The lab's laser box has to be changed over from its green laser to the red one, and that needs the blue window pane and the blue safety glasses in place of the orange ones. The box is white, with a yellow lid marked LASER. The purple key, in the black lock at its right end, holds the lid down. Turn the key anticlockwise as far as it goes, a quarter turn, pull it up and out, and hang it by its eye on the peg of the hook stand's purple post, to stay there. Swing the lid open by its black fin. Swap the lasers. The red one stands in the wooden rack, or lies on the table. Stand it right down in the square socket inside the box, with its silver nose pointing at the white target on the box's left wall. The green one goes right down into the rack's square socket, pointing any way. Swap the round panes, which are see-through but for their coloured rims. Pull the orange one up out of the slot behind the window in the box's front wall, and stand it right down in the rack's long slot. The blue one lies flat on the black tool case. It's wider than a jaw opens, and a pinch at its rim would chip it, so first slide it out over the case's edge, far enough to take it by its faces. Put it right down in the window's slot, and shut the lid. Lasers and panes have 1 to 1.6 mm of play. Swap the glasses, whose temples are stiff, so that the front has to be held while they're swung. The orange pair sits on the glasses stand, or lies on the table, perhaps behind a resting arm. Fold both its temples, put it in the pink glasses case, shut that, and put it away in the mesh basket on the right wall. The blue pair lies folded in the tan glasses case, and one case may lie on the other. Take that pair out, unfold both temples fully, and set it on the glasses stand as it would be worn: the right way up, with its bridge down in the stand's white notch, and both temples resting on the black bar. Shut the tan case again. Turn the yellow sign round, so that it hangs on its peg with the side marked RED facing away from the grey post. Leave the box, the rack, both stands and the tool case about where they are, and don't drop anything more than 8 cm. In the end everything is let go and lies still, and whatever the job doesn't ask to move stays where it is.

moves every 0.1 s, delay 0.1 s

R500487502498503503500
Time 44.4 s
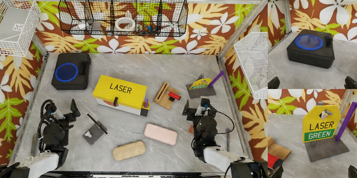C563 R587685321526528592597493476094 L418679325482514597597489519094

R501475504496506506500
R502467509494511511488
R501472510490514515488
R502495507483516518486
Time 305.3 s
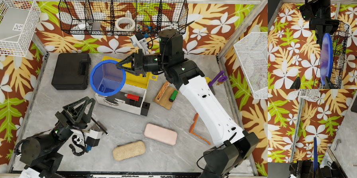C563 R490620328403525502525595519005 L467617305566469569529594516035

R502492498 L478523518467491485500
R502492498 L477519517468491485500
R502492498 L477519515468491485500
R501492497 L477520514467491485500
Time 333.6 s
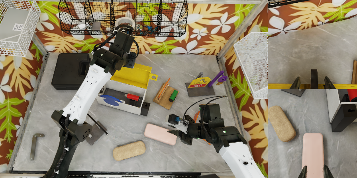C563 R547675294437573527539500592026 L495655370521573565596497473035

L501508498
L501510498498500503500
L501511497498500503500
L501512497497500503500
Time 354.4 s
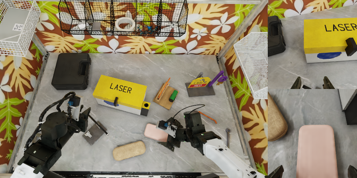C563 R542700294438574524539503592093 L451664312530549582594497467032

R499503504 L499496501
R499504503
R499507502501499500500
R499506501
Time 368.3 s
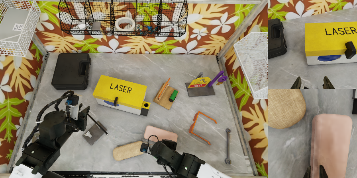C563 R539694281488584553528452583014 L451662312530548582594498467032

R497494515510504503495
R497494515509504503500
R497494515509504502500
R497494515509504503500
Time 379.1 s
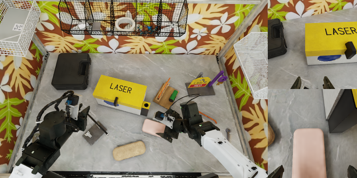C563 R540693303444578528541497591092 L451662312530548582594498467032

R497508492498497503500
R498506492498497503500
R498506492498497503500
R498507491497497503500
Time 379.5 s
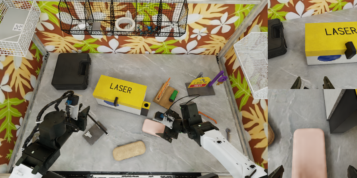C563 R540694303443578528541497591092 L451662312530548582594498467032

R498507491497497502500
R498507491497497502500
R498507491497497502500
R498507491497497502500
R498507491497497502500
R499507492498497502500
R499505494
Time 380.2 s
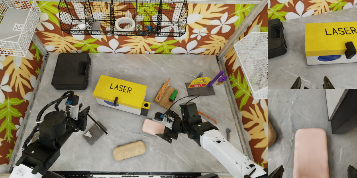C563 R539695302442577526539499592092 L451662312530548582594498467032

R500502497
hold
hold
hold
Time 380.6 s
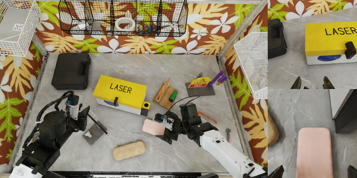C563 R539696301441577524538500592092 L451662312530548582594498467032

R500506499
R500510499
R500512500
R499508501
R499506502
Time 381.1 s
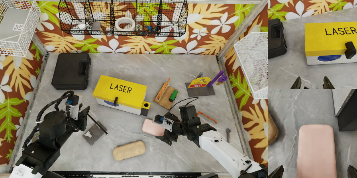C563 R539699300441577523538501592092 L451662312530548582594498467032

R499506502
R499508501
R499509501
R499507501
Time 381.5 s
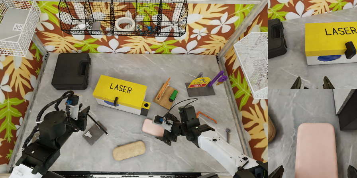C563 R539701300441577524538500592092 L451662312530548582594498467032

R499504501
R499501502
hold
hold
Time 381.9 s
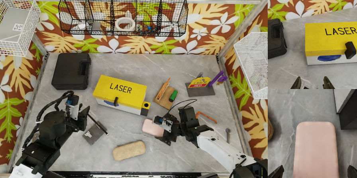C563 R539703300441577524538500592092 L451662312530548582594498467032

hold
hold
R499500500500500500495
R500500500500500500495
R500500500500500500494
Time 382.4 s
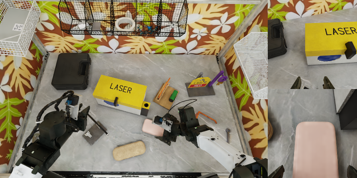C563 R539703300441577524538500592090 L451662312530548582594498467032

R500500500500500500494
R500500500500500500494
R500500500500500500494
R500500500500500500494
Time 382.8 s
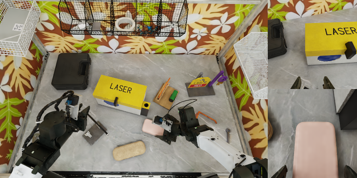C563 R539703300441577524538500592082 L451662312530548582594498467032

R500500500500500500494
R500500500500500500494
R500500500500500500494
R500500500500500500494
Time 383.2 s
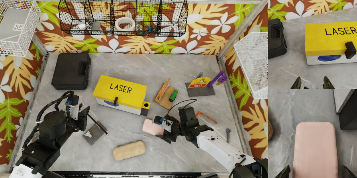C563 R539703300441577524538500592073 L451662312530548582594498467032

R500500500500500500494
R500500500500500500494
R500500500500500500494
R500500500500500500494
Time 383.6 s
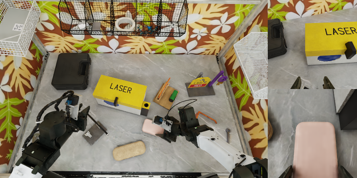C563 R539703300441577524538500592066 L451662312530548582594498467032

R500500500500500500495
R500500500500500500495
R500500500500500500507
hold
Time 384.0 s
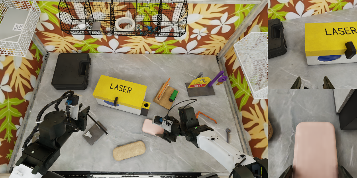C563 R539703300441577524538500592066 L451662312530548582594498467032

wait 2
R500498500498500501500
R500496500496500501500
R500493499492500502500
R500491499489500503500
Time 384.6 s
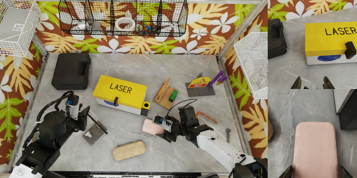C563 R539703300440577523538501592066 L451662312530548582594498467032

R499488499488499504500
R499487498488499505500
R498487497488499505500
R498488496487499505500
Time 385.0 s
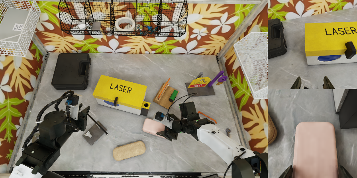C563 R540701301438577515539514591066 L451662312530548582594498467032

R497490496487499505500
R497490496487499505500
R498491496487499505500
R498490496488499506500
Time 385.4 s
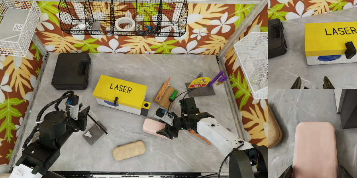C563 R540701301436577507538524589066 L451662312530548582594498467032

R498491496489499505500
R498491495491499505500
R497491496493499504500
R497491497494499504500
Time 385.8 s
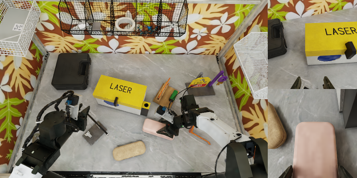C563 R540701300434575500537533587066 L451662312530548582594498467032

R497491498496499503500
R498492498497500503500
R498492498497500502500
R498492499498500502500
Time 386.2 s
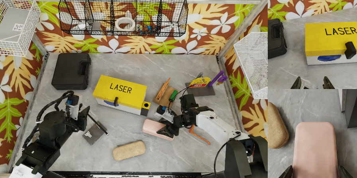C563 R539700300433574498536535586066 L451662312530548582594498467032

R498492499498500502500
R498493499498500502500
R498492499
R498493499
R498492499
R498492499
R498492499
R498493499
R498493499
R498493500
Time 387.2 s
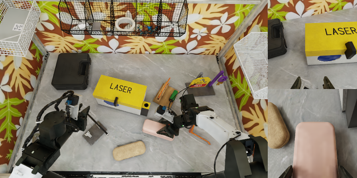C563 R539700300433574497536536586066 L451662312530548582594498467032

R498494500
R498494500
R499494500
R499494500
R498494500
R498494500
R498494501
R498494501
R498494501
R498494500
R498495500502500501500
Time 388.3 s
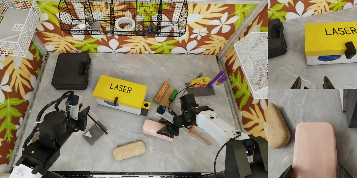C563 R539700299433574497536536586066 L451662312530548582594498467032

R499497499504501500500
R499498498509502498500
R500499496512504497500
R500500497514505495500
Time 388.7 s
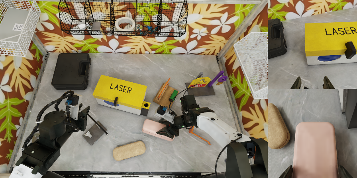C563 R539700299433574500537533587066 L451662312530548582594498467032

R500502501516505494500
R500503503516506493500
R501504505517506493500
R502504506517507493500
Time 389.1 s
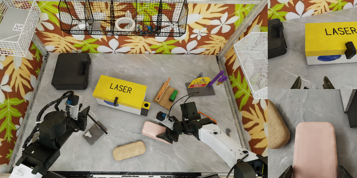C563 R539700296436576511540521589066 L451662312530548582594498467032

R502504506517507493500
R502501507518507492500
R502499508518508492500
R503496509518508492500
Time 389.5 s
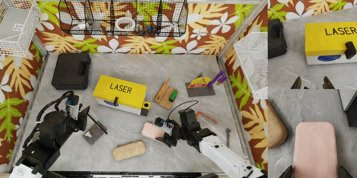C563 R539700294441577523543506590066 L451662312530548582594498467032

R504495510518509493500
R504494511519509493500
R503494511519510493500
R503493511519510493500
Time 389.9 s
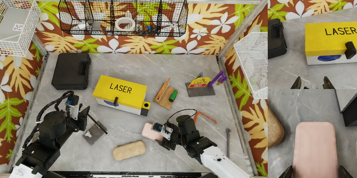C563 R539699293447577535546491588066 L451662312530548582594498467032

R503491512519510493500
R504490512519511493500
R504490513520511494500
R505490513520512494500
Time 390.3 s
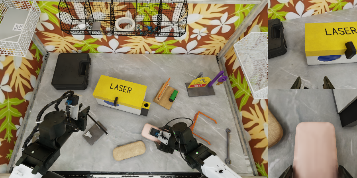C563 R538698291454576546547476585066 L451662312530548582594498467032

R505489513520512494500
R505488513520512494500
R505488513521512494500
R506488512521512494500
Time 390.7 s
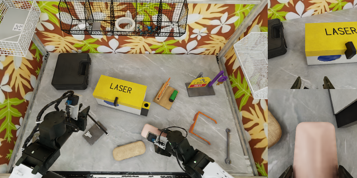C563 R537697290461572557546462580066 L451662312530548582594498467032

R506488512521512494500
R508488512520512494500
R508488511520512494500
R508489510520511494500
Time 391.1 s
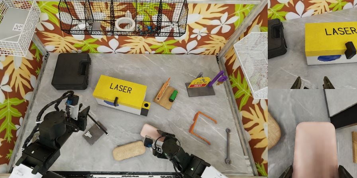C563 R536695289468566568544447573066 L451662312530548582594498467032

R508489510520510494500
R508489510520510494500
R508489509521509494500
R508490509519508495500
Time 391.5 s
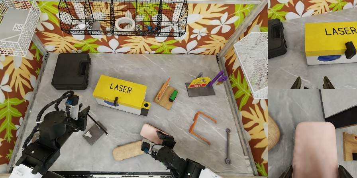C563 R535693288474557578540433563066 L451662312530548582594498467032

R509490508517508496500
R510489509513508498500
R510490508510507499500
R509491508508507500500
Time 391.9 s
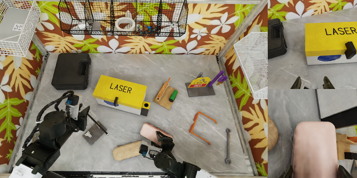C563 R535693288477552582538427557066 L451662312530548582594498467032

R508491507507506501500
R507491507507506501500
R507491506507506501500
R507491506507506501500
R507491506507505501500
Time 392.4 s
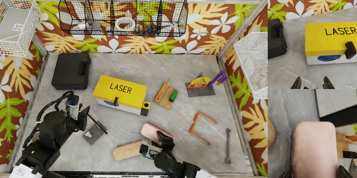C563 R535693288478551583538426556066 L451662312530548582594498467032

R506491506506505501500
R506491506506505501500
R506492506506505502500
R506491506506505502500
R506491506506505502500
R506491506506505502500
R506491506506505502500
R505494505505504501500
R501498502501501500500
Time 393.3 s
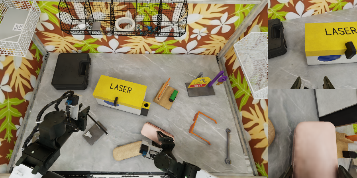C563 R536693288479551584538425555066 L451662312530548582594498467032

R498500499499499500500
R497500499
R497500499
R497500500
R497500500
R497500499
R497500499
R498500500
R497500500
R498500499
R497500499
R497499500
R497500500
R497500500
R497500499
R497500499499499500514
R498500500499499500512
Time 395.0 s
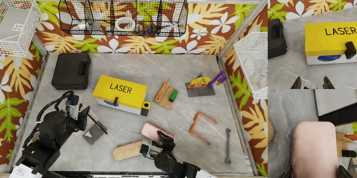C563 R536693288479551583538426555071 L451662312530548582594498467032

R498499500500499500506
R498499500
R498498500
R499499501
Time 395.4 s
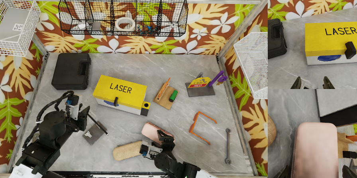C563 R536693288478551583537426556078 L451662312530548582594498467032

R498489498502503502500
R497480494504505502500
R498476497497506505495
R502476503489508507495
R508484507481508506494
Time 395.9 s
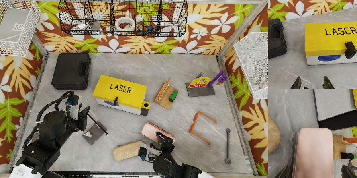C563 R534688286477551583539427555075 L451662312530548582594498467032

R509495504475505505494
R508503500471502504494
R506504497470500505494
R503502496469499506494
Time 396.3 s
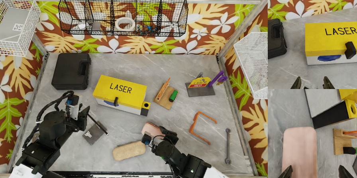C563 R538684291479567572550444566066 L451662312530548582594498467032

R501501495469499507494
R500501494469499508494
R500500493469498508494
R500501494469497509494
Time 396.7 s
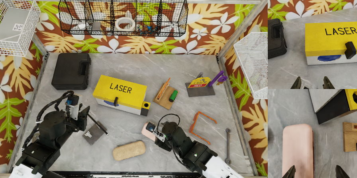C563 R540684294476582552557468576057 L451662312530548582594498467032

R501501495470497510494
R501504497471496512494
R501506498472495515494
R501506500473495517494
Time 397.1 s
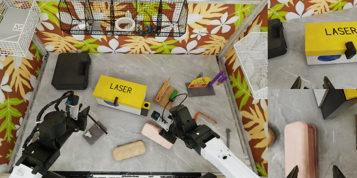C563 R543686298468590529560496580049 L451662312530548582594498467032

R500505502474495518494
R498503503476494519494
R498502504476495520494
R499502502476495520494
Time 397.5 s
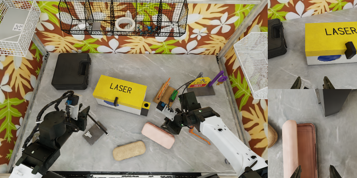C563 R546692303454589508559523577040 L451662312530548582594498467032

R499500500477496518494
R497498496481496515494
R494498490486497512494
R493499486490497509494
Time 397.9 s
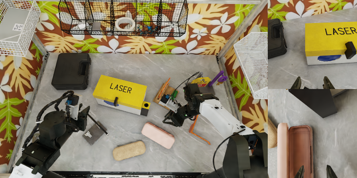C563 R547695306444583495554541573033 L451662312530548582594498467032

R493501486492498507494
R493504486492499506494
R494507486492499505494
R495509486492500504494
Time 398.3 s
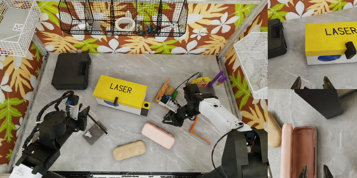C563 R546696305441580491551546573023 L451662312530548582594498467032

R496507488493500504494
R496504490494500503494
R496502491494500503494
R496502491494500503494
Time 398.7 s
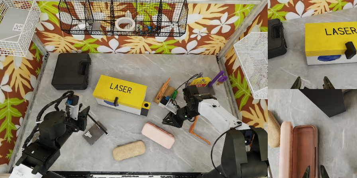C563 R546697304440580491551546573015 L451662312530548582594498467032

R497502491494500503495
R497502491494500503495
R497502490493500503500
R497502490493500503500
